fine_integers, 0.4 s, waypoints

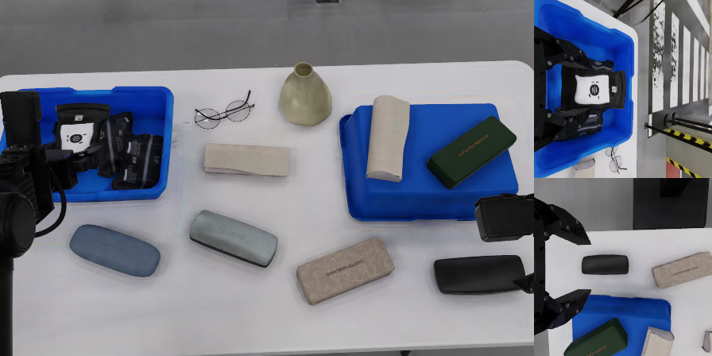R 363 -372 143, 9 1 -100, 100 3 9, 83. L 589 334 105, 71 0 -70, 0 -100 0, 70. Camera 136 7 852, 46 -1 -89, -3 -100 0
36319,-37174,14347,21479,22108,1004,8317,58920,33379,10501,-28967,-67,-12103,6967

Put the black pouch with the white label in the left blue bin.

36318,-37174,14347,21467,22126,1022,8277,58718,33383,6953,-29021,-172,-11945,6303
